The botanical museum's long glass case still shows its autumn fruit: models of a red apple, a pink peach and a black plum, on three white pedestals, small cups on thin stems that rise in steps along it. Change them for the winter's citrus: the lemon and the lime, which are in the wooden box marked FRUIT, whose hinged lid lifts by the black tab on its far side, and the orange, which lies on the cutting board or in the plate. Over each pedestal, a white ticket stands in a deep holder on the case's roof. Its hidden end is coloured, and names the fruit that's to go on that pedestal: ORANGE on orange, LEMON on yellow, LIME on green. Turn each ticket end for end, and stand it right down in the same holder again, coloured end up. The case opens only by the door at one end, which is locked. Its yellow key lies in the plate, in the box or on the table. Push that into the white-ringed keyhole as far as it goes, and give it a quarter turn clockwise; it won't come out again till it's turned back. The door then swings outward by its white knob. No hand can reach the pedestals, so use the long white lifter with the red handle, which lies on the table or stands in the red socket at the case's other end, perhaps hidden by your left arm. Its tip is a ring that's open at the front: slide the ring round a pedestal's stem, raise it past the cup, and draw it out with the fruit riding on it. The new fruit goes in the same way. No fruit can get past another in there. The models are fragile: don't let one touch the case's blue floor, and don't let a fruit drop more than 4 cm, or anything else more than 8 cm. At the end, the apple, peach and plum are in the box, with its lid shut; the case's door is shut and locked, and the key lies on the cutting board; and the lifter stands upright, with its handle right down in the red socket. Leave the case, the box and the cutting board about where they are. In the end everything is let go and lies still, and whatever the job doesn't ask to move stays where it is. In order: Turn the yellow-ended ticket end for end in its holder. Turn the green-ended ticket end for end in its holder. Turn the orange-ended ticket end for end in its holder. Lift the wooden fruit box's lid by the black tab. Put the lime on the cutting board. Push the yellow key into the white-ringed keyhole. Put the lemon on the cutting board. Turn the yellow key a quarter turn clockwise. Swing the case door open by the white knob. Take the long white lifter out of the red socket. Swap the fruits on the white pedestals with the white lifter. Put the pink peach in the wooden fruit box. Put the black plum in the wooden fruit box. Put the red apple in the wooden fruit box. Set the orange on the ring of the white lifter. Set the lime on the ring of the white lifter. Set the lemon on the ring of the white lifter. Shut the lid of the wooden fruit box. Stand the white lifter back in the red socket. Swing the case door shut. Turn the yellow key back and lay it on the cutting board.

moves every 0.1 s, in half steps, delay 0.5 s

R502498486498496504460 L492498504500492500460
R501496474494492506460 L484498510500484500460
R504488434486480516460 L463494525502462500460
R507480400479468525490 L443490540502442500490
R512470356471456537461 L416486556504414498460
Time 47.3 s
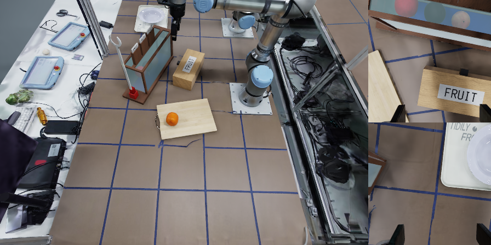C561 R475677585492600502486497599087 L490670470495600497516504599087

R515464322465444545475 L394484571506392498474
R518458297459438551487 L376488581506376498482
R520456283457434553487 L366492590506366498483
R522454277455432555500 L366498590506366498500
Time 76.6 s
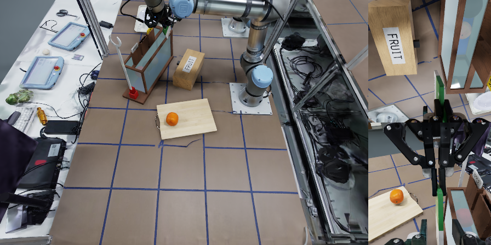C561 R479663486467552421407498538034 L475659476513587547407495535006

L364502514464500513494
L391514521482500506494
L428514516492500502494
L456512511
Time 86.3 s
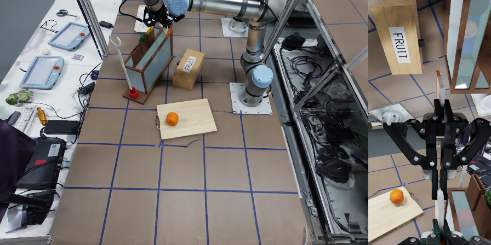C561 R478665484467552421407498537006 L476659477519587546407500537006

R500500500504494508494 L491462480
R500500500506488518494 L489448470
R500500500519470543494 L489448470
R500500500528454567494 L489452472
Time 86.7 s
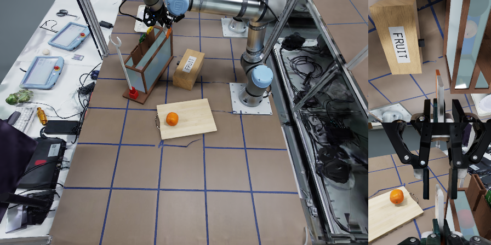C561 R478665483467552421407498537006 L476659477519587546407500537029

R500500500541436597494 L493466480
R500500500549422621494 L496480488
R498500502556412637494 L498488492
R498500502558404646494 L500494496
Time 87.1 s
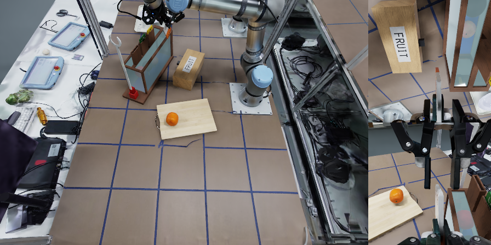C561 R478665483467552421407495535006 L476655475519587546407500537030

R500500502560400650494
R500500502562398656494
R500502502566394660494
R500502502569392666494
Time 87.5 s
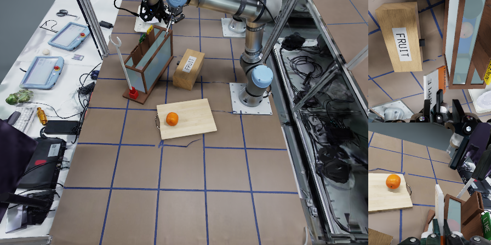C561 R479665483468552421408464514006 L475650473519587546407500537030

R500502502571388672494
R500500502573384676494
R500500502573382680494
R500498500573380682494
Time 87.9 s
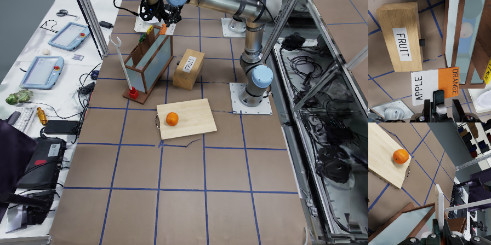C561 R479665483468551421450419468006 L475650473519587546407500537030

R500496500569386672494
R500496500564394662494
R500496500556410639494
R500496500545426613494
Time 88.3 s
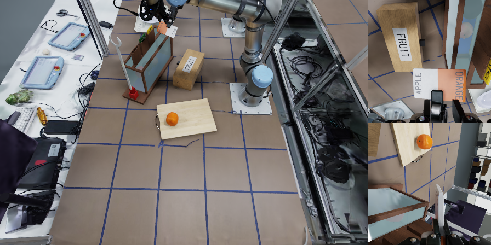C561 R479666483468552421505417444006 L475650472519587546407500537030

R500496502532448581494
R500496500519468551494
R500496502511482528494
R500496502504492514494
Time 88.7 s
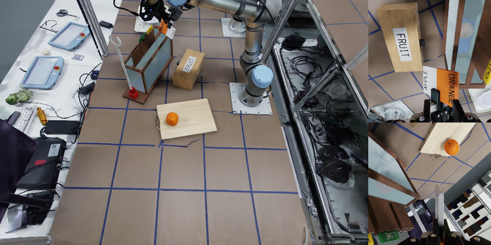C561 R479666483468552421571457444006 L475650472519587546407500537030

R500496502502496506494
hold
hold
hold
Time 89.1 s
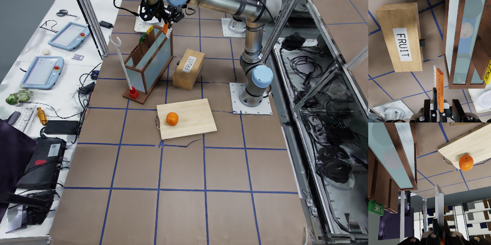C561 R479666483468552421592496461006 L475650472519587546407500537030

hold
hold
hold
hold
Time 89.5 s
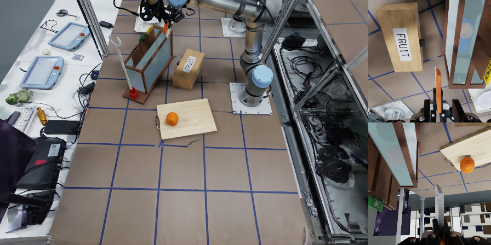C561 R479666483468552420593501464006 L475650472519587546407500537030

L502512504
L502522508502500500500
L506540514504500500500
L511554522506500500500
L511552522
L511546522
L508532516502500500470
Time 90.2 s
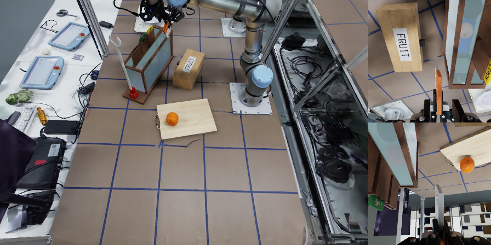C561 R479666484468552420593501464006 L475650472519587546407500537030

L506520512502500500470
L504510508500500500470
L502504504
L502500502500500502486
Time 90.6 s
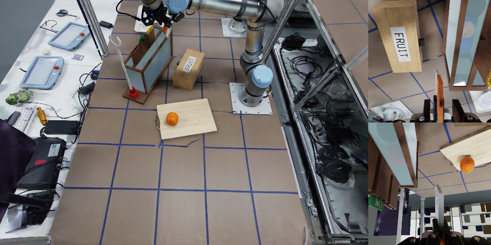C561 R479666484468552420593501463006 L475656474519586548407500537030

L502500502500500500493
R502500500500500500528 L502500502500500500493
R502500500500500500528 L502500502500500500493
R502500500500500500528
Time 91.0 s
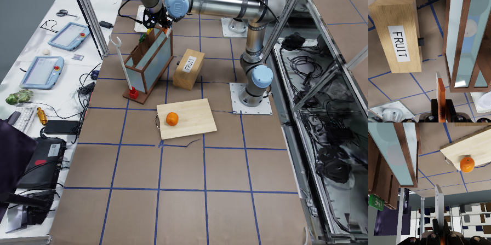C561 R479666484468552420593501464006 L476659476519585549407499537010

R502500502500500500528
R506494512500500500517
R511486522
R519472543 L490496492496500502493
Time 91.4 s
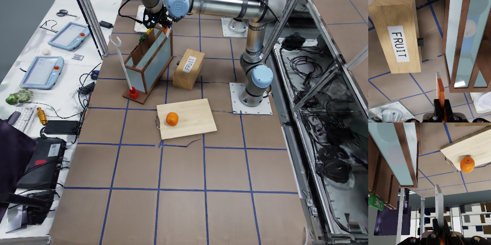C561 R479666484468552420593501464006 L476659476518585549407499537006

R526460561 L480496483490500504493
R526460561 L447490459474500511493
R524464557 L418488436460500515493
R515476540 L385482409445500522493
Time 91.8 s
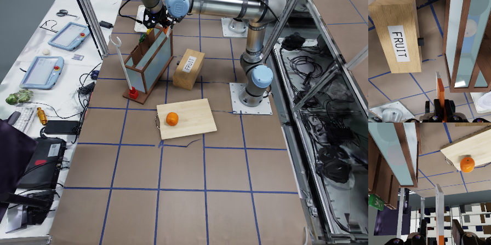C561 R479666484468552420593501464034 L476659476519585549407499537006

R509484526 L363476388431500526493
R504492514 L353474380427500528493
R502496508 L351474382427500528493
R502498504 L348488416443498522493
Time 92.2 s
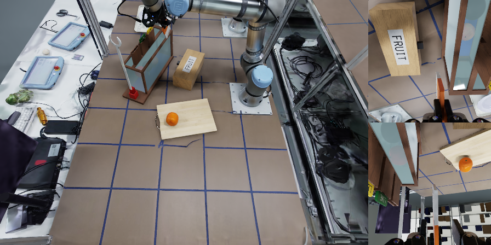C561 R482662489468552420593501464034 L475658475517587547407499537006

L349500452460498515493
L372510484476498509493
L398516503488500504493
L434516508
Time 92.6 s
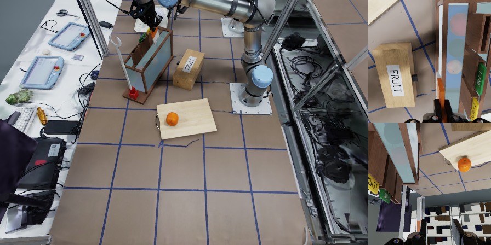C561 R483659493468552420593501464034 L459656462508597521407500538006

L460514507
L478510505
L488508502
L494504500
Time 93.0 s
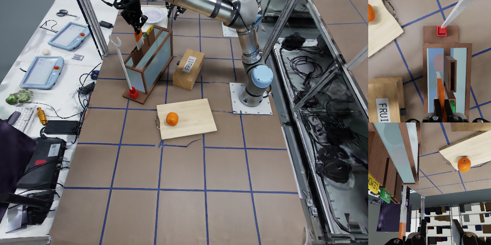C561 R484659494468552420593501464034 L442655455500600502407500537006

hold
hold
L504500498
L504498498
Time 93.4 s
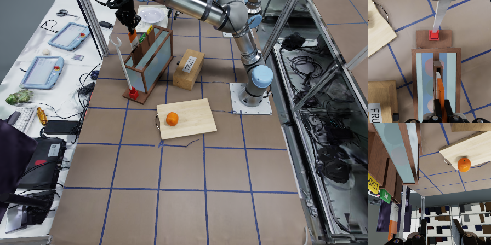C561 R484659494468552420593501464034 L436656456500600500407500537006

L504498498
L504496498
L502494500
L500496500
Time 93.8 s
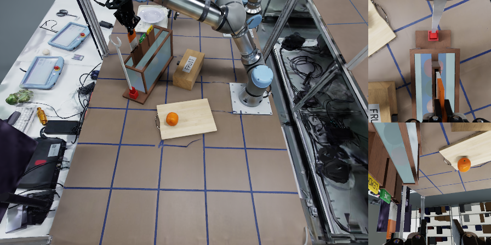C561 R484659494468552420593501464034 L435657456500600500407500538006

hold
hold
hold
hold
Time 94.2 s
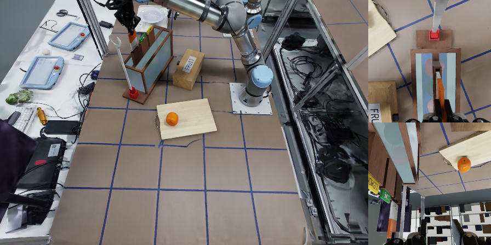C561 R484659494468552420593501464034 L435657456500600500407500537006

R502502510500506494524 L498506498
R506502518498512486524 L498512494
R517504542493530466524 L498512494
R530502565491546448524 L498510496
R543504599486568424510 L500512498
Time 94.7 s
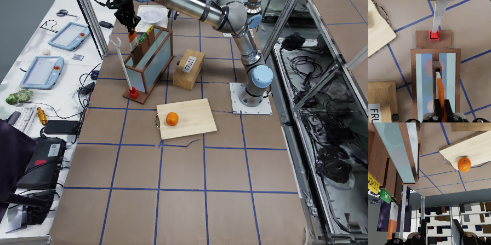C561 R484659494468552420593501463034 L435656456500600500407500537006

R555504625481586402500 L500514498
R566510644477602389500 L500524498
R572514658475614379500 L502532498
R577524664473622377500 L502556500
